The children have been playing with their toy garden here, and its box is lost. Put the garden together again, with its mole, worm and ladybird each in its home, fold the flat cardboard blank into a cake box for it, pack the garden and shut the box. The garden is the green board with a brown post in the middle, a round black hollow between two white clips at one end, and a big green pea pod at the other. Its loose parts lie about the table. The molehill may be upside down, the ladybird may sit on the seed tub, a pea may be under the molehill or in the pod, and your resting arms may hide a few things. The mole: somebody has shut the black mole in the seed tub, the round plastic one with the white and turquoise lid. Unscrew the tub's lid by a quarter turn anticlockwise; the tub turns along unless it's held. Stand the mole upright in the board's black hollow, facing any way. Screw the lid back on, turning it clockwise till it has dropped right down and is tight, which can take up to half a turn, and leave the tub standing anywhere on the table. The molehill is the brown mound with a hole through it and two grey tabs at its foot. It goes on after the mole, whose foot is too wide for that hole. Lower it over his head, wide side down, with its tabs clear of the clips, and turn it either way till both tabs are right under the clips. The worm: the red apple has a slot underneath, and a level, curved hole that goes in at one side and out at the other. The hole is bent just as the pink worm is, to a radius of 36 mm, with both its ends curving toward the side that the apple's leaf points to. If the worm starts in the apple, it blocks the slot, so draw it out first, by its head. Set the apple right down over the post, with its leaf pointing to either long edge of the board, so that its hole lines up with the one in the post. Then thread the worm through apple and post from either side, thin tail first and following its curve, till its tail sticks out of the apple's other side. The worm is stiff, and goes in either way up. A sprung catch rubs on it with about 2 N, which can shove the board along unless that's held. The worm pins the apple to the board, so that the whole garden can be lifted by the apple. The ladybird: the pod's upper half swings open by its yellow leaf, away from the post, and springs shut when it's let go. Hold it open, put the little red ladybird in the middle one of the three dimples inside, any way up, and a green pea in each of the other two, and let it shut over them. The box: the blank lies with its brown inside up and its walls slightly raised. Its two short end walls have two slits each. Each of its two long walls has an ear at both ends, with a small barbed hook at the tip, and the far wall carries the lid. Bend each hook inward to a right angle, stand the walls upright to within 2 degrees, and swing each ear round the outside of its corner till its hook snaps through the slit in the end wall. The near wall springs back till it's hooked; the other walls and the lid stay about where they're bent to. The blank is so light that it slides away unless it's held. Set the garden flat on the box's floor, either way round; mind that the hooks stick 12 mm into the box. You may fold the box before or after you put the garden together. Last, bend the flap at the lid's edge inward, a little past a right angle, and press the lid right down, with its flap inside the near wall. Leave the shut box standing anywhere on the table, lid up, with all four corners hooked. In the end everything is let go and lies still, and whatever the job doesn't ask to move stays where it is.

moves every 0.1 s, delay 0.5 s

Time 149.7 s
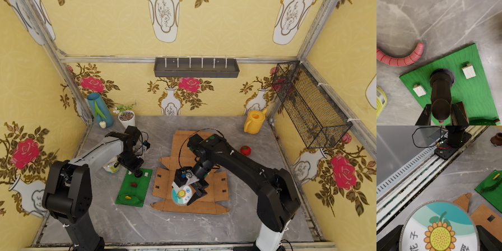C549 R496669312442564449434500575080 L440698352501600505584502445020

hold
hold
hold
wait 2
L501500501
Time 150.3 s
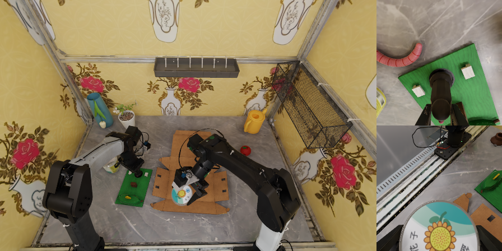C549 R496669312442564449434500575080 L440698352501600504583501445020

L501500500499500499500
L502500500
L502500500
hold
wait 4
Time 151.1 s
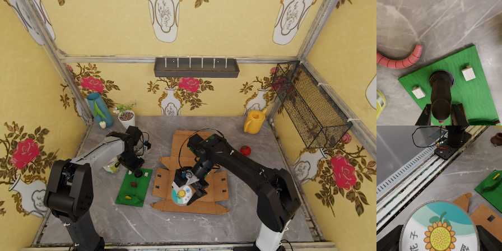C549 R496669312442564449434500575080 L441699353501600504583501445020

hold
hold
hold
L501499499
L502499498
L502499498
L502499498
L501499499
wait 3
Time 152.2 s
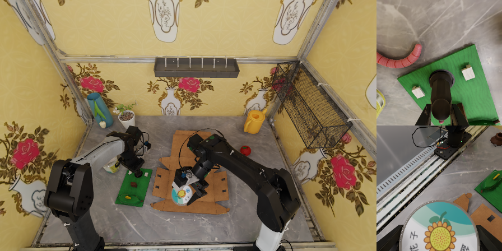C549 R496669312442564449434500575080 L441699352501600503583501445020

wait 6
L499500500501500500500
L499501500
L499502500502500501500
L499502499
L499501499
hold
hold
L499500500501500501514
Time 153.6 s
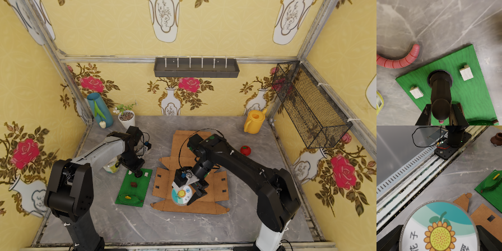C549 R496669312442564449434500575080 L441699352501600503583501445020

L499500500501500501514
L498500501501500501509
L498499501
L498499502
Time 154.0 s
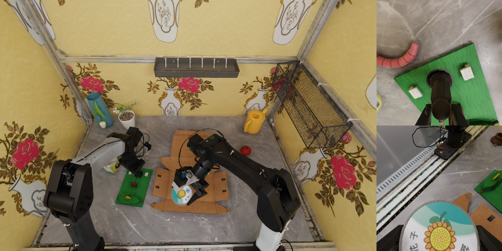C549 R496669312442564449434500575080 L441699351501600503584501445020

L499499502
hold
hold
hold
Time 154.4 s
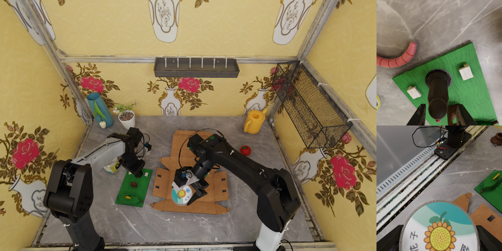C549 R496669312442564449434500575080 L441700351501600503583501445033

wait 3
L499495497498500500500
L498490493497500500500
L498481494
L499472496
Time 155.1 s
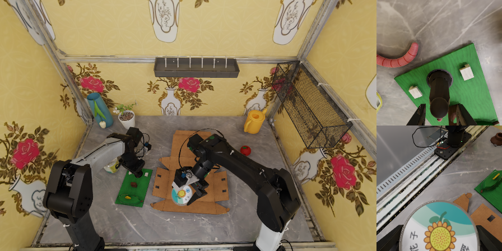C549 R496669312442564449434500575080 L441699351501600504583502445033

L497469504506502496500
L494471509513504492500
L483478499516505490508
L474485490516504488508
L470489486518506486511
L471489489520507484507
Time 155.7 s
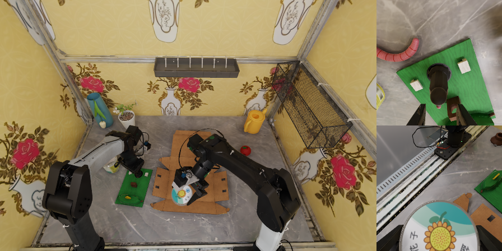C549 R496669312442564449434500575080 L441694351501600504583502445033

L472490496524509483514
L472491502526510483511
L472495507527510483519
L471497510528509484514
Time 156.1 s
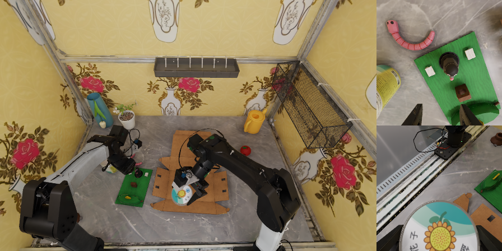C549 R496669312442564449434500575080 L431688346509598519584503446043

L483496512523510488507
L483496513524509488511
L479495514526509488511
L484497510521507489506
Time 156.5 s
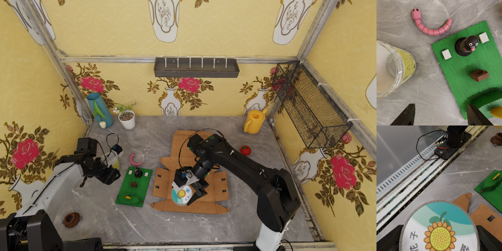C549 R496669312442564449434500575080 L417687342521590538585502447063

L486499513522507489506
L490497517525507489506
L488500519528506486506
L486502520529504486500
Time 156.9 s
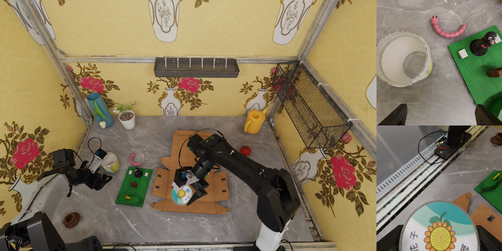C549 R496669312442564449434500575080 L407688342531578555585504448080

L493502521531505486500
L497501521532505486500
L500499520531505487500
L500496519530504488500
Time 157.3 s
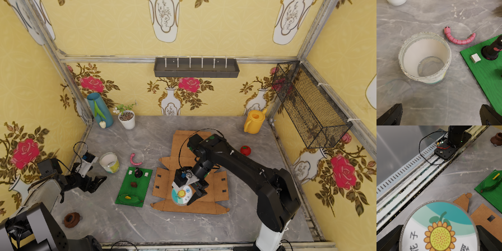C549 R496669312442564449434500575080 L400690344537564567586504449086

L501492517529504490500
L501489514527504492500
L500484509522504496500
L502484505516504498500
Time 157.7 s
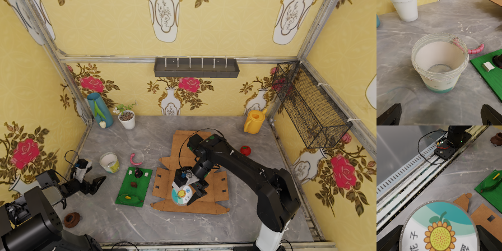C549 R496669312442564449434500575080 L398697349544542579587502450087

L503486501511505500500
L505495497506504499500
L507504495502504497500
L507509494500504496500
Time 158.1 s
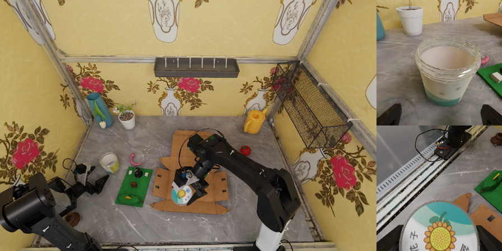C549 R496669312442564449434500575080 L398701353547522586588500452087

L507508494499504497500
L506505495500503498500
L505504495500503498500
L505503495501503498500
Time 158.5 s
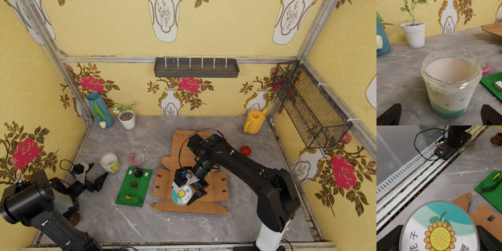C549 R496669312442564449434500575080 L398698354548515587587504451087

L505503495501503499500
L505503495501503499500
L504503496500503499500
L503501497
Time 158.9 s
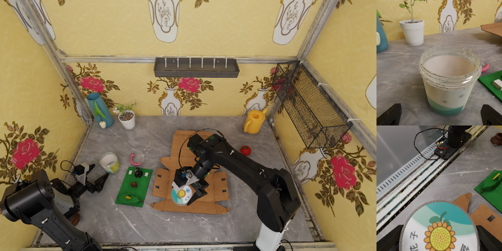C549 R496669312442564449434500575080 L398699354548516586587502451087

hold
hold
hold
hold
hold
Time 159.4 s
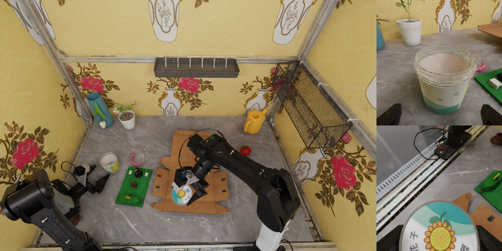C549 R496669312442564449434500575080 L399700353550515585586501449087

hold
hold
hold
hold
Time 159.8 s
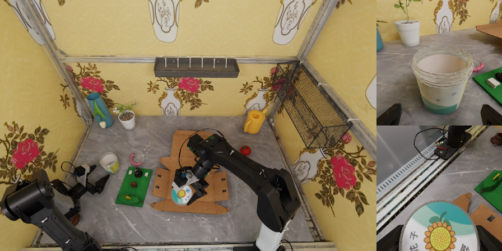C549 R496669312442564449434500575080 L400700352551514585586501448087

hold
L503499511501498500500
L507499521502497501500
L505499520502497501500
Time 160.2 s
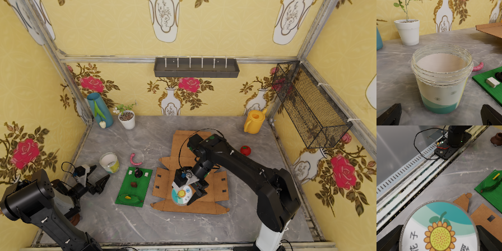C549 R496669312442564449434500575080 L400700352551515585586501448087

L507498522502497501500
L504496521502497501500
L503497518502497501500
L504498517
L502499516501497501500
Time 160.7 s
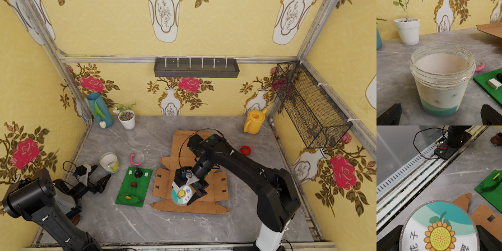C549 R496669312442564449434500575080 L403702355552515584585499448087

L502499517501497501500
L502498516502498501500
L502499514
L502499514
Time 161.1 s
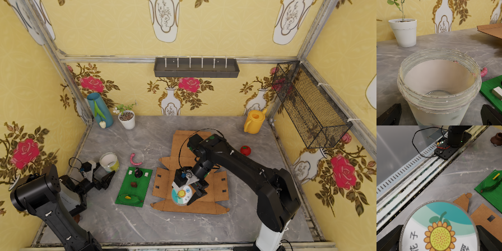C549 R496669312442564449434500575080 L405701358551515585586500448087

L501498512
L501497511
L501497510
L501497509
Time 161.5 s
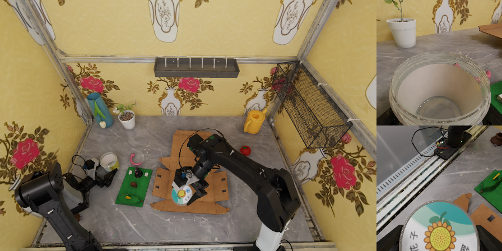C549 R496669312442564449434500575080 L406702362551515585586500448087

L500497508
L499496507
L498497507
L498497507
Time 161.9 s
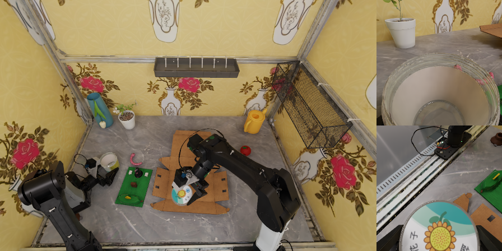C549 R496669312442564449434500575080 L407702363551515585586500448087

L499497507
L499497505501499501460
L500498503501500501460
L499499501500500500460
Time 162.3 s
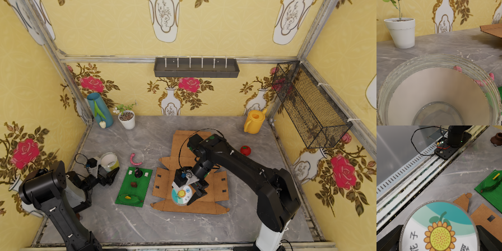C549 R496669312442564449434500575080 L407703363551515585586500448087

L499499501500500500460
L500499500500500500460
hold
hold
